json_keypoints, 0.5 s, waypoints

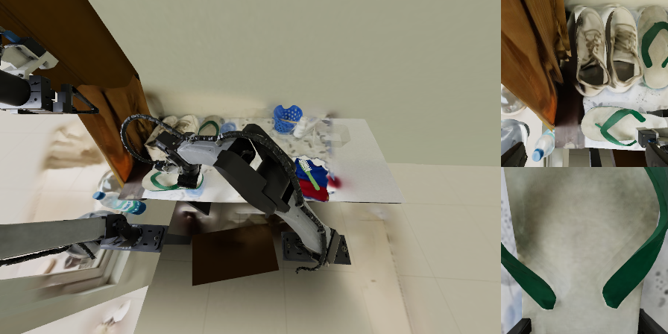R 226 160 29, 2 35 -94, 100 0 2, 77. L 276 360 323, 49 2 -87, 3 -100 0, 93. Camera -4 -113 553, 49 5 -87, 5 -100 -3
{"right": {"points": [223.3, 117.3, 141.4, 177.2, 159.6, 28.0, 274.2, 159.5, 30.1]}, "left": {"points": [216.7, 357.5, 427.2, 277.6, 303.0, 322.7, 273.9, 416.1, 322.9]}}

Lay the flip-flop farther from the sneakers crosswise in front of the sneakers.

{"right": {"points": [229.8, 118.0, 123.0, 200.3, 165.7, 13.3, 256.7, 166.8, 13.1]}, "left": {"points": [216.6, 357.5, 427.3, 277.5, 303.0, 322.8, 273.9, 416.1, 322.9]}}
